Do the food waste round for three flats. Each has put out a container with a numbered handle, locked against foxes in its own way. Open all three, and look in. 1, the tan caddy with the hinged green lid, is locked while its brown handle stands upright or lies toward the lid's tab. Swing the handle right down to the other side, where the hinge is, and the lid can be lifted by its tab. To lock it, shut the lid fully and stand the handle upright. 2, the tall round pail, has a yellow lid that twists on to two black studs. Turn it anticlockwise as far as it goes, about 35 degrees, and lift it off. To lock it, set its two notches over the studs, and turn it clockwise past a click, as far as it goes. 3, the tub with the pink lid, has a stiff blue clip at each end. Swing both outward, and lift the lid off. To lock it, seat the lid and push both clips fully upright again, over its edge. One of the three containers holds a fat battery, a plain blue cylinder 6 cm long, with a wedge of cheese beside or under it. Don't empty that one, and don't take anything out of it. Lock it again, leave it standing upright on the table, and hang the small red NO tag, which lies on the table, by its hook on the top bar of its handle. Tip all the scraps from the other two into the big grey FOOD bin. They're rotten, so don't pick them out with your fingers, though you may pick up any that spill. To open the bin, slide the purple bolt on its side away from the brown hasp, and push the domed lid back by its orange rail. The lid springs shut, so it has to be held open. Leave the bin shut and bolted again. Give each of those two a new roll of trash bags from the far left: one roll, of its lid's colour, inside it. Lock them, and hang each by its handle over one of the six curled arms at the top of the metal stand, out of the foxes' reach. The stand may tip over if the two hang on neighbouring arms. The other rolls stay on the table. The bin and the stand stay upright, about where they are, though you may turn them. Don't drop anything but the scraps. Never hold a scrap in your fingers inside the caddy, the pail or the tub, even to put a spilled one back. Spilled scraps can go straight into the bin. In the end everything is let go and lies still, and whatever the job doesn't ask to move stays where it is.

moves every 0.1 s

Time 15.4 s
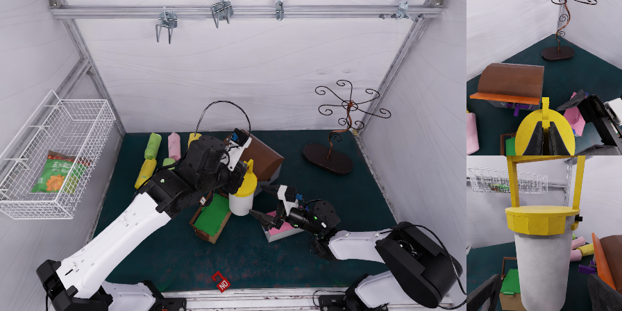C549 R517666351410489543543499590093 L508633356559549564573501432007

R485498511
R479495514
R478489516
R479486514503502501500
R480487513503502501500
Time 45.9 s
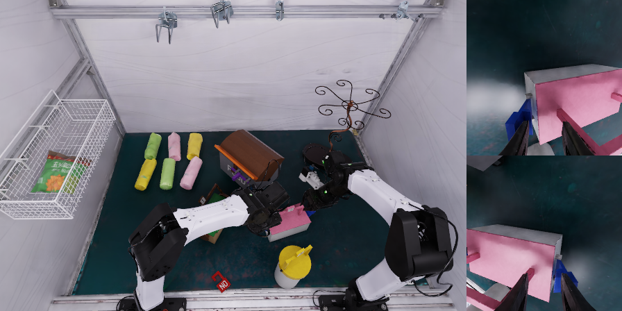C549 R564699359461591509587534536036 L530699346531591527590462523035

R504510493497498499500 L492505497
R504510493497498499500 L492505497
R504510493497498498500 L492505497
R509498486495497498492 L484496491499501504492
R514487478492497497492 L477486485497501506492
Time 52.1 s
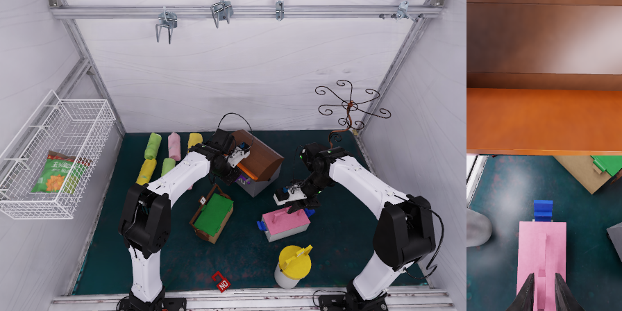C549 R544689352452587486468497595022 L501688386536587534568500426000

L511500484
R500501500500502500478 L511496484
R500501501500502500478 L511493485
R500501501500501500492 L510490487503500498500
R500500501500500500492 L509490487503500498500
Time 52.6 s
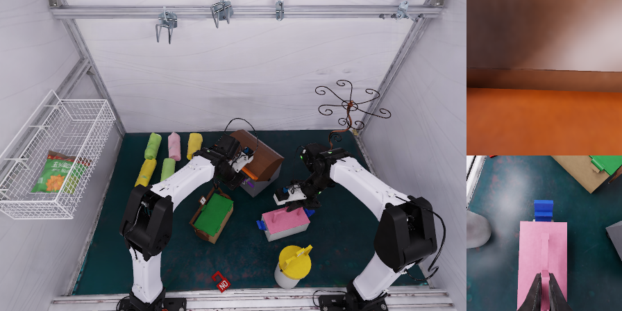C549 R544689352451586487470497595008 L504690383534588533569501427000

R500500501500500500492 L508490488502501498500
L508490488
R501490496498500500492 L508491488
R503480492496500499492 L508490488
R503472492496500499492 L508490488
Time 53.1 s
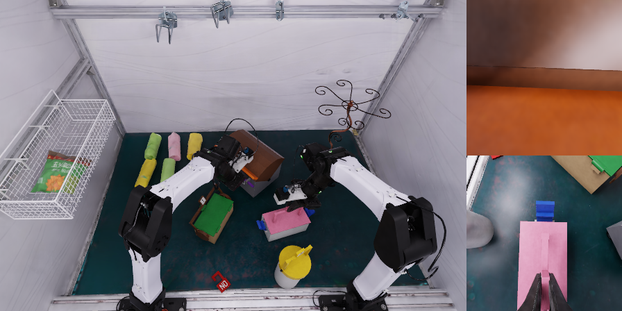C549 R545686351452586487470498595008 L504690382533588535569502428000

R502467493 L508491489
R501470497499500500492 L502494495499503498500
R500474500501500500492 L495497502499503498500
R500483500 L489495503497502499500
R501490498 L485492502496502499500
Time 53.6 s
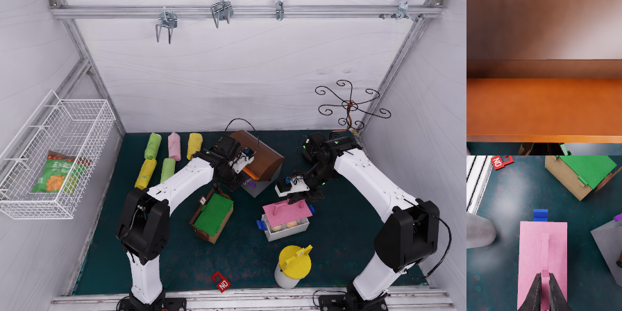C549 R544677353451586489470495595008 L504688380535587533568501426000

R502495497 L482483499497501501500
R501495497 L482479496
R501495498 L482476496499499502500
R501495498 L483479499
R501496499 L484483505
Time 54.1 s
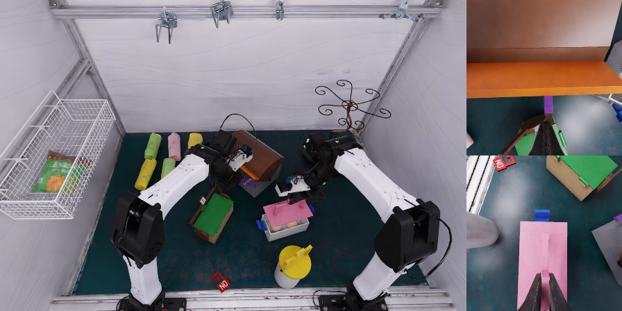C549 R544677352451586488470496595008 L503681376537588529566497425000

R501498499 L485487508502497502500
L485488511503497502500
L485488513504497501500
L486486514505497501500
L486484515505497501500
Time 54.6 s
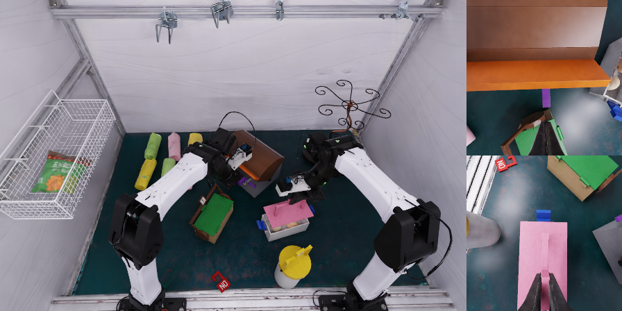C549 R544676352451586488470497595008 L502679375538588529566497425000

L486485515505497501500
L486488515505497501500
L485492514504497502500
L486494513503497502500
L486495513503497502500
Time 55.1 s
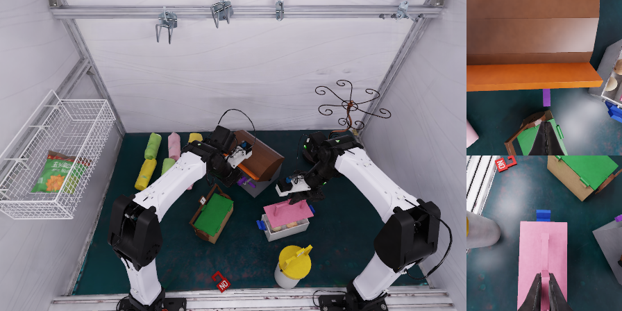C549 R544676352451586488470497595008 L502676376538587531566498425000

L486495514503497502500
L488496512503497502500
L492499508502498502500
L496502504
L498503502
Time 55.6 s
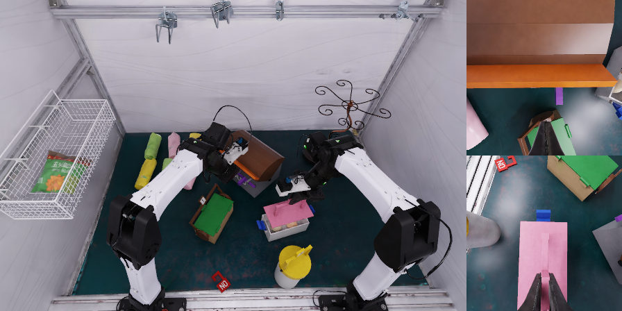C549 R545676352451587488470497595008 L499675379537587534567500426000

L499502502
L500502501
L500502501
L500503500
L500503500
L500503500
L500503500
L500503500
L500503500
L500503500
R514497503501502500492 L500503500
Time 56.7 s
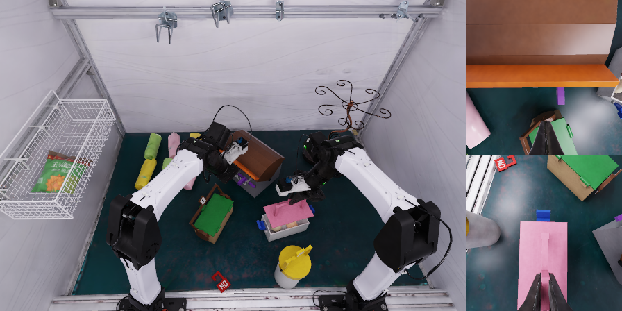C549 R545676352451587488470497595008 L499674379536587534568501426000

R528494506501505500492 L500503500
R536492506502506500492 L500502500
R540490506502507500492 L506500486496502504514
R538488503503507501492 L511497472493504507509
R538488504504508501492 L515493460491506510506
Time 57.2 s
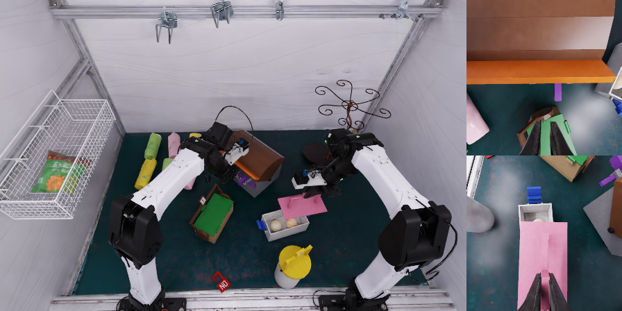C549 R559674357450587496481493598008 L500674376534589531566501425010

R528490501503506501492 L514493464492505509500
R528492501502507502492 L514497467493506509505
R532494503502509502492 L514503472494507510505
R539494505502513503492 L519505471494509511500
R541497507503515503492 L526508474495512510507
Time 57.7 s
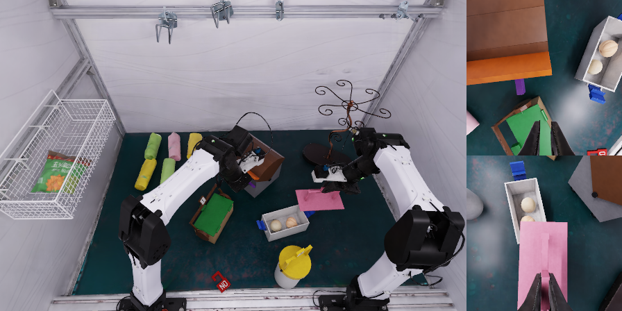C549 R575673361450587507496490599008 L509673365528594522557502418014

R538500508503514503492 L531511478496513509506
R535503510504514503492 L531514483497514509500
R523504507503510503492 L521511488498511507500
R521510508502510503492 L522515490498510506507
R521515509501512504493 L524518491498510505507
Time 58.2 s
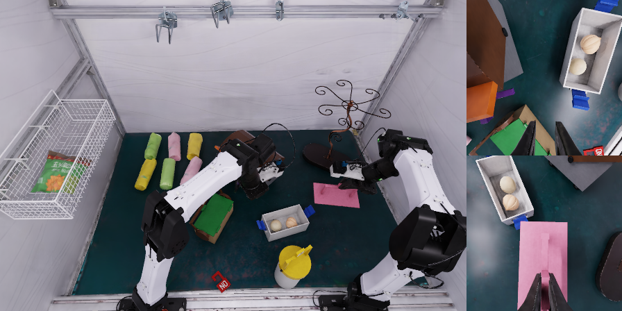C549 R588674365453586519512485598008 L519678361524596515546502411021

R527519511500515504492 L532523492499512505500
R522516510500513504492 L527520491499510504500
R520522510499514504492 L526522491498509504500
R520530510497515504492 L526522494499508502500
R523536510496517504492 L530524496499508502500
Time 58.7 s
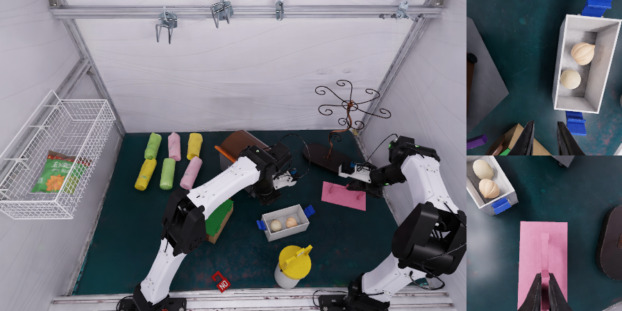C549 R598680368456586527527484595008 L530687360521597510536502407025

R523540509495518504492 L527527494498507502500
R520543507494517503493 L525525494498506502500
R513542503494513503492 L516515494499504501500
R508538501495509502492 L510505496500503499500
R504532499497506502492 L506498496
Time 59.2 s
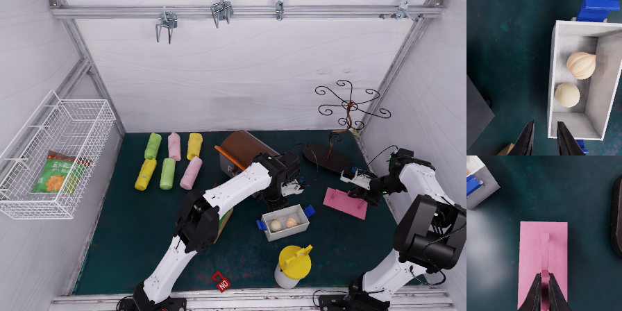C549 R605694370459586529543490590008 L537697359518598507532501405025

R502528499497504501493 L506497496
R501526496496503502493 L505497495
R499525493495503503493 L504497495
R498521492495502503492 L504497495
R499515493495502503492 L503497496
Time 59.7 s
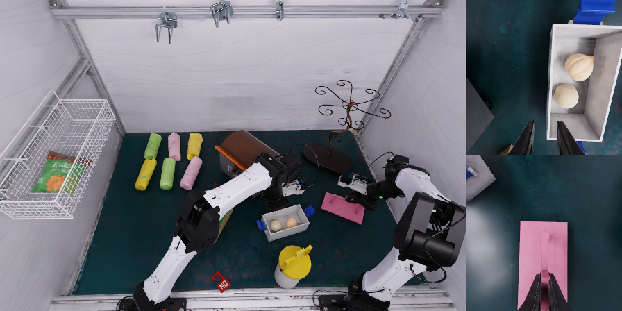C549 R605701369458586528544492589008 L537696359519598507530501405025

R499510496496502502493 L502498497
R500509496497502502492 L501498499
R499508496497502502523 L500498500
R499508496497502502523 L500498500
R499508495497502502518 L500498500
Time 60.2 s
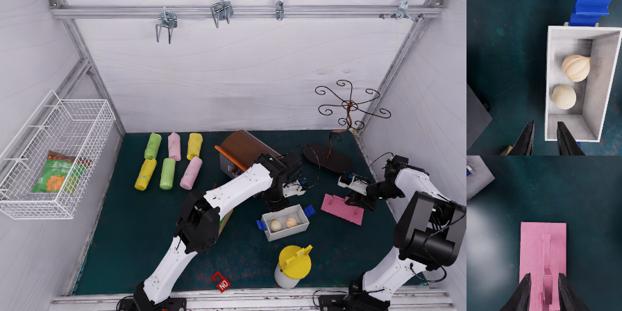C549 R605702369458587528545493589030 L538696358519598507530501404025

R499507496497502502500 L500498500
R499504497 L499498500
L500498500
R500490493498499501500
R501482488497498502500
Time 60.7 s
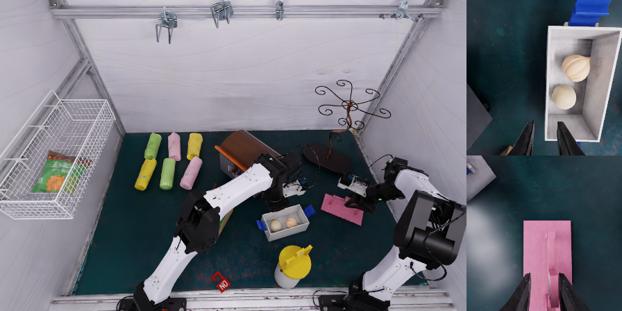C549 R605703367457587526547497588030 L538696358519598507530501404025

R502476484496498502500 L500498500
R502472486497497502500
R499477488498497501500
R500479493501497500500
R501480497502497499500
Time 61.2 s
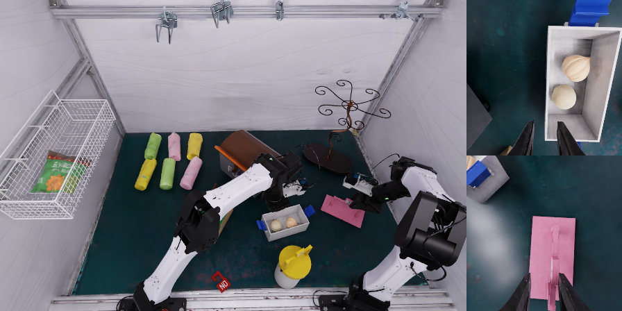C549 R606699364455587521547503588030 L538696358519598507530501404025

R504479501504498498500
R505478503505498498500
R505480502505499498500
R504480502505499497500
R504480503505499497500
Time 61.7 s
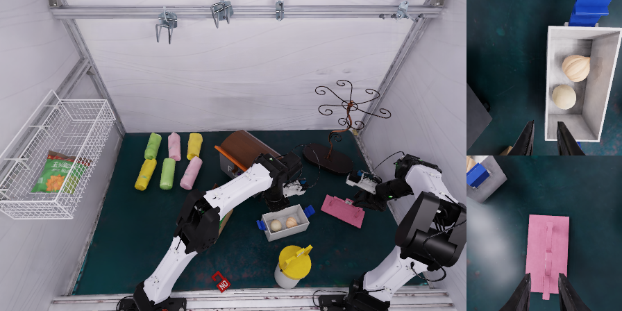C549 R608696364456587523547501588030 L538696358519598507530501404025

R502481503505498497500
R502483502505498498500
R501485501504498498500
R500485500504498498500
R500485500504498498500
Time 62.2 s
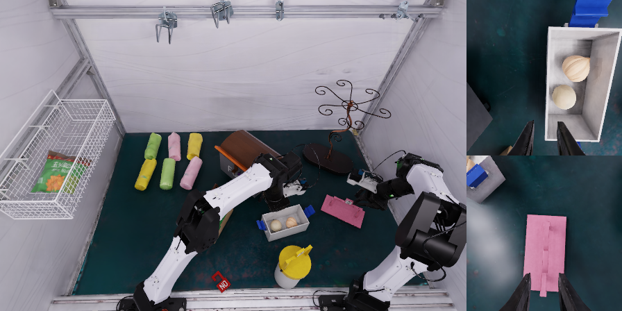C549 R609695365457587524548499588030 L538696358519598507530501404025

R500485501504498498500
R500487501504498498500
R500492500
R499498499
hold
